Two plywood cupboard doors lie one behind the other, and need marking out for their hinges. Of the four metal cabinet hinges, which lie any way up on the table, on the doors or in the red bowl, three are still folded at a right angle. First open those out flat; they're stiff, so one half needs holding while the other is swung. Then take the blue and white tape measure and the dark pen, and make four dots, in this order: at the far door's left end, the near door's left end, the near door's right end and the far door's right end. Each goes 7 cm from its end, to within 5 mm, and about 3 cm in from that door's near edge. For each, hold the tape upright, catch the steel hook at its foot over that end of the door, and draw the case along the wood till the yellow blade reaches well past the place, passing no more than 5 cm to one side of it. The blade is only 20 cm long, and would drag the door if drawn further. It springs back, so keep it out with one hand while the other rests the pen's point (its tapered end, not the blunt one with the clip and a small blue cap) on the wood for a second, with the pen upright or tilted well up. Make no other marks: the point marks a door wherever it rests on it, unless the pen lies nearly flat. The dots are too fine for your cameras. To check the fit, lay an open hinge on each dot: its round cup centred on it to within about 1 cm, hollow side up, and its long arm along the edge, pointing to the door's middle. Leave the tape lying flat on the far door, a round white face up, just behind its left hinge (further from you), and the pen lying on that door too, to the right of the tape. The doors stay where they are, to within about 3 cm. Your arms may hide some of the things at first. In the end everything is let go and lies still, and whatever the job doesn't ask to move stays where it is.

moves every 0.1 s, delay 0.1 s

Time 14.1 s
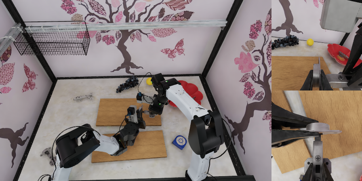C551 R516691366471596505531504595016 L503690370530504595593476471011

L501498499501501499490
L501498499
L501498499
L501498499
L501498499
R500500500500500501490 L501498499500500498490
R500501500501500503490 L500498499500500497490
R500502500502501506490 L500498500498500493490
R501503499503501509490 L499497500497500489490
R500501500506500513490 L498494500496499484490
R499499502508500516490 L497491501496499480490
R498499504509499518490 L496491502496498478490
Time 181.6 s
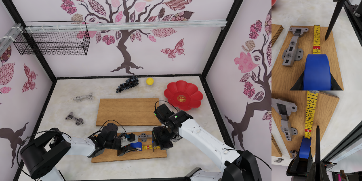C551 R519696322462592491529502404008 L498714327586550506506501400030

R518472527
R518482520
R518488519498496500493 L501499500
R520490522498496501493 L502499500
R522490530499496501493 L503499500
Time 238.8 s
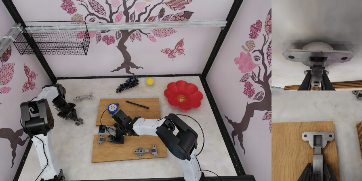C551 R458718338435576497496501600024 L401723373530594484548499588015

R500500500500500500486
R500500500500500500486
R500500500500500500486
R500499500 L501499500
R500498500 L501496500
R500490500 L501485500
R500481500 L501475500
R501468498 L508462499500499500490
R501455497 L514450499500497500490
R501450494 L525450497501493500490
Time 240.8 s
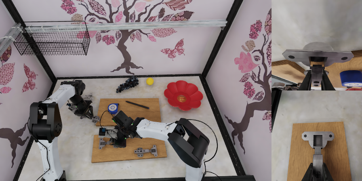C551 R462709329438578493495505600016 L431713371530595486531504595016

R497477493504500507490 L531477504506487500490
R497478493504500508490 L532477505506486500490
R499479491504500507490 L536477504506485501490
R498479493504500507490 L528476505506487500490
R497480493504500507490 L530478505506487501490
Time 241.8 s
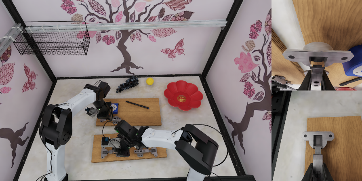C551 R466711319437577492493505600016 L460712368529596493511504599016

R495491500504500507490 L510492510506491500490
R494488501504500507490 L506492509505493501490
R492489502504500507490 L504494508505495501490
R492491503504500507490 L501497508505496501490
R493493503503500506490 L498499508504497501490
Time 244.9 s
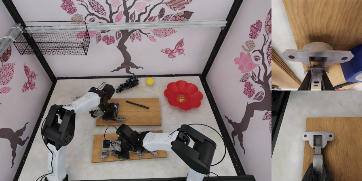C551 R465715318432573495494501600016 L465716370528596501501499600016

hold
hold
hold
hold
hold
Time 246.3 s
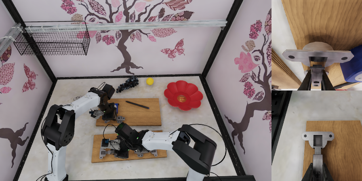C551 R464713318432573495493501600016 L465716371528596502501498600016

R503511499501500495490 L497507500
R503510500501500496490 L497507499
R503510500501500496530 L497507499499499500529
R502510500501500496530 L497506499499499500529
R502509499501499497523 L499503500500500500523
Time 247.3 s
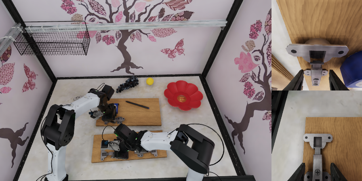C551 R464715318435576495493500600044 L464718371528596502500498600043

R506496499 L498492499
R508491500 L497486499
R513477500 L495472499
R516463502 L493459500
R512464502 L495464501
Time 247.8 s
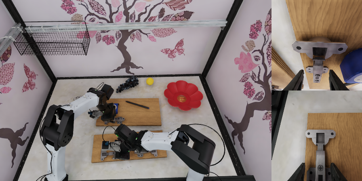C551 R467715317438578494492501600044 L463715370528596502499498600043

R506473503 L496476499
R502487500 L497492495
R502493499 L498499495497501501500
R501492500
R500491501
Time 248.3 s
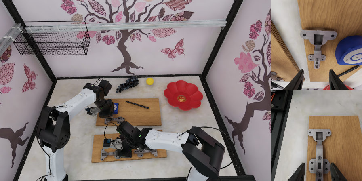C551 R469709318437578495493500600044 L462707370528596502500498600043

R499491501 L500501502
R498491501 L500502502
R498492500 L500503502
R498494500 L500503501
R499497500 L501503501
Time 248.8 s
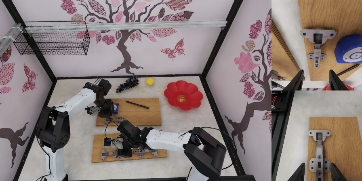C551 R469708318436577495493501600044 L462706370528596502500498600043

L501503501
L501502501
L501502501
L501502501
L501502501
hold
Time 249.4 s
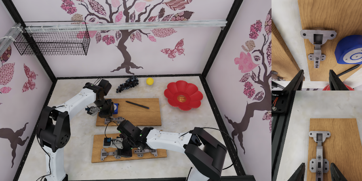C551 R469707318436576494492501600044 L462707370528596501500499600043

hold
R506488501 L497488502501503499500
R512476502 L493476503502505499500
R517473502 L488474505504511499500
R519477501 L484480503504516500500
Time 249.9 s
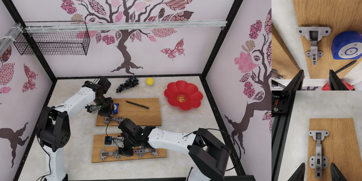C551 R471702319435576496493500600044 L462703373530595504502495600043

R522492498499498498500 L481490501505521500500
R524502498498498496500 L481496502507525500500
R524506497498498496500 L481500504508527500500
R525508496498498496500 L482501506509529500500
R526510494497498496500 L483502506510529500500
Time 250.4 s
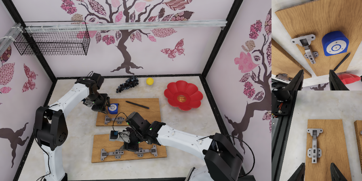C551 R477695321433575498494498600044 L455700376532595506525486596043

R527510494497498496500 L483503508510529500500
R527510494497498497500 L483503508511529500500
R526510494497498497500 L483503510512530500500
R526510494497498497500 L484502511513530500500
R525509494496497497500 L485502512513530499500
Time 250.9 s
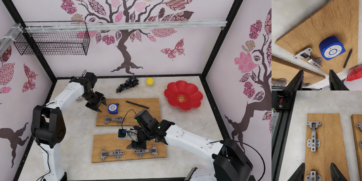C551 R485694323434575499495497600044 L448701379533594506551476582043

R525510493496497497500 L485501513514529499500
R525510492496497497500 L485501514514529500500
R526510491496497497500 L485501514515529500500
R526510491496497497500 L486500514515529500500
R525510492496497497500 L485501514515529500500
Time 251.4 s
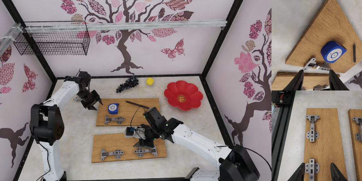C551 R494693325434575499495497600044 L441702384536593508576466555043

R525510491495497497500 L485500515516529500500
R524510490495497497500 L485501515516529501500
R524510490495497497500 L486500514517529501500
R524510489495496497500 L486500515517529501500
R524510490495497497500 L486500515517529501500
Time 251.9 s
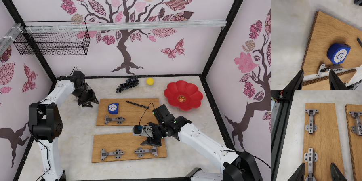C551 R503691327434575500495496600044 L434703388538592511589460522043

R524509489495497497500 L485500517517529501500
R523508489495496498500 L486500516517528502500
R523507489494496498500 L486500516517528502500
R522507490494496499500 L487500514517528502500
R521505490495496499500 L486500515518528502494
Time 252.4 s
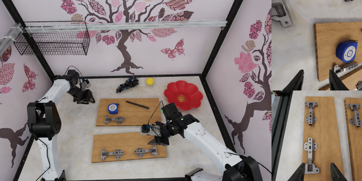C551 R512692328435576500496496600044 L427704393540591514591462487043

R520503491495496500500 L486500515518528502494
R520501491496496500500 L486499516518528502500
R519499492496496500500 L486499517519528503500
R519499492496496500500 L487499516518528503500
R518500492495496500500 L487499515518528503500
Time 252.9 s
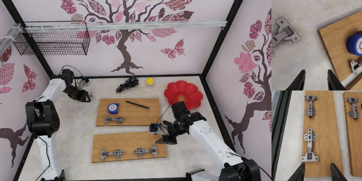C551 R521692329436577500495496600044 L420706397541589518584471454038

R518501491494496500500 L487499516518528503500
R516502491494496501500 L487500514518527503500
R513503490493496501500 L487500513517527504500
R509503490493497501500 L487500513517527504500
R504503489493497501500 L487499514518527504500
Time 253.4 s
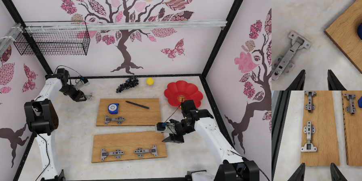C551 R529690330436577501495494600044 L413706403542588523566487426038

R501503490493497501500 L488500512517527504500
R499503490493498501500 L488500512517527505500
R499503491493499501500 L488500512517526505500
R499504491493499501500 L494500508513520503500
R499504492493499501500 L494499506511518502500
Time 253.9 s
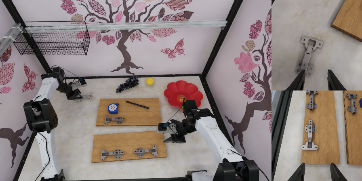C551 R530690329437577500493495600044 L406707408542586528542508410038

R499503493494499501500 L495499507511517502500
R499502495496500501500 L495499508511516502500
R499500497 L497500504508512501500
L498500504507511500500
L498499505507511500500
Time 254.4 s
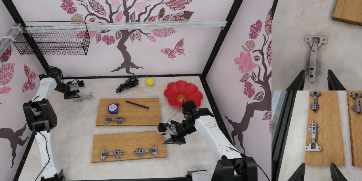C551 R529691328436577495492500600044 L403708410542586530526520406038

L497499506508512501500
L498499504506510500500
L499499502505508500500
L500499501504507499500
L501500500503506498500
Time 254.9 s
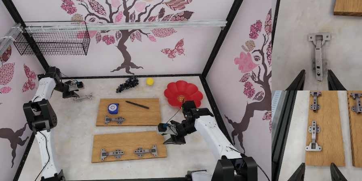C551 R529691328436576495492500600044 L401708413542585532515528405038

L502500500502504498500
L502500500501503497500
L503499499500502497500
L503499499500502497500
L503500498
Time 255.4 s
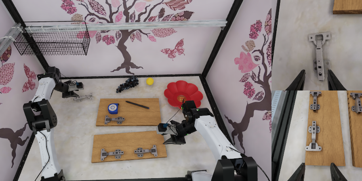C551 R529691328436576495492500600044 L400708413543584532512530405038

L502500499
hold
hold
hold
hold
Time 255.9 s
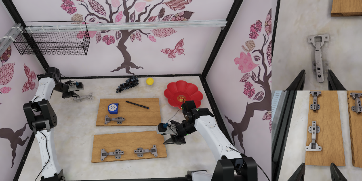C551 R529691327436576495492500600044 L401708413545583531511529405038

hold
L499501501
L500504501500498500500
L500509502500497500500
L501515502500496500500
L502521503501494501500
L503522506502493501500
L504517511504494502500
L505509517506494503500
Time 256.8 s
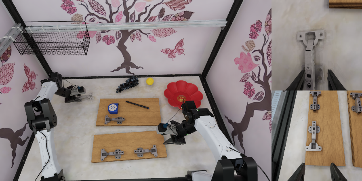C551 R529691327436576495492500600044 L401719411546584529516524404038

L505505517506496503500
L508508513504497503500
L508508509502498503500
L506509505501498503500
L504510502500498503500
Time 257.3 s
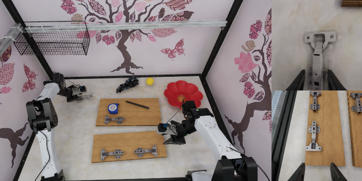C551 R529691327436576495492500600044 L402720416545582536519530407038

L502510500499498503500
L502508500499499503500
L502506501499499503500
L503506501
L503506500
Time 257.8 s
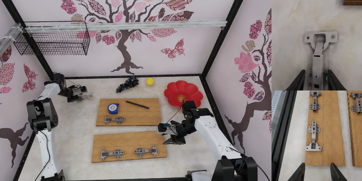C551 R529691327436576495492500600044 L402721416544582536520530407038

L502505500499499501462
L500504499499499501462
L499501500500499500483
L499501500500500500483
L499501499500500500483
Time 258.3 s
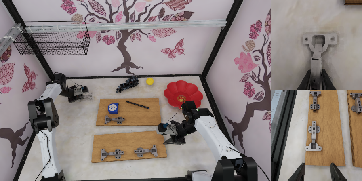C551 R529691327436576495492500600044 L403722416542583536520530407018

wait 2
L500494499
L500487499
L501475498
L502462497
L502463499
L502465502
L503468504504501499490
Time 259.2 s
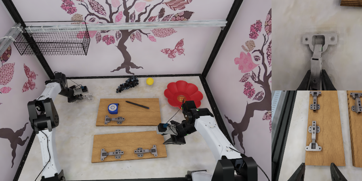C551 R529691327436576495492500600044 L403721414541585532521526406018

L503469505505501499490
L503468507506501499490
L503472507506501499490
L503476505505501499490
L503480504504501499490
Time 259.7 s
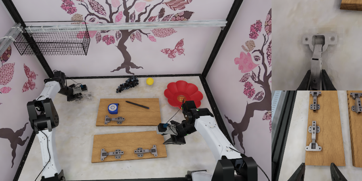C551 R529691327436576495492500600044 L403717415541585533521527406018

L503487503503501499490
L504495501
L503502499
L502504499
L500504499
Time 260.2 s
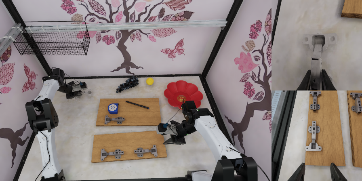C551 R529691327436576495492500600044 L404712416541584536520530407018

L500504499
L500504499
L499504499
L499504499
L499504499
L500504499
L500504499
L500503500
L499502501
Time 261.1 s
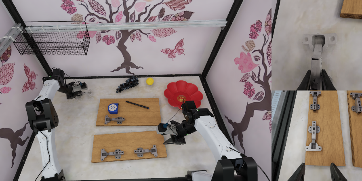C551 R529691327436576495492500600044 L404713415542584535520529406018

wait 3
L510488496500501500490
L519475491499501500490
L531471485497502499490
L539467480497502499490
L540470478496501499490
L539477476495500500490
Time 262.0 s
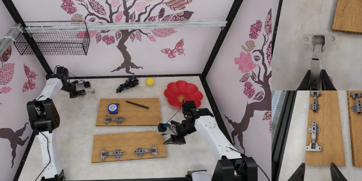C551 R529691327436576495492500600044 L412708413543584533517529406018

L536482477494499500490
L535486476494499500490
L523489483495498501490
L523489483496498502490
L525489483496498502490
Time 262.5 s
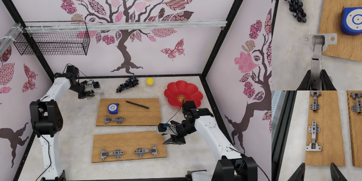C551 R529691327436576495492500600044 L430701405548584527512524404018

L528489480495498502490
L532489480496499502490
L535491479496499502490
L535493477495499502490
L523494485497498503490
